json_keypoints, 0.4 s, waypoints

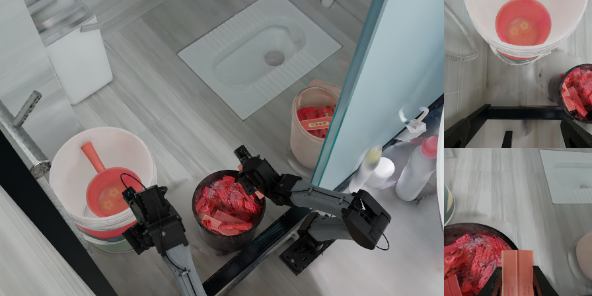R 291 -204 297, 72 -15 -67, -10 -99 12, 32. L 273 167 506, 48 1 -87, 1 -100 0, 92. Camera -224 349 1874, 35 -31 -89, -66 -75 0
{"right": {"points": [204.4, -185.5, 377.5, 293.6, -178.4, 293.6, 288.6, -229.3, 299.7]}, "left": {"points": [214.9, 166.2, 611.1, 273.6, 111.0, 506.0, 272.6, 223.2, 506.4]}}

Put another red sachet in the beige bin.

{"right": {"points": [226.5, -213.8, 392.7, 308.4, -270.7, 322.8, 282.1, -301.3, 328.9]}, "left": {"points": [214.9, 166.4, 611.3, 273.6, 111.2, 506.2, 272.6, 223.4, 506.6]}}
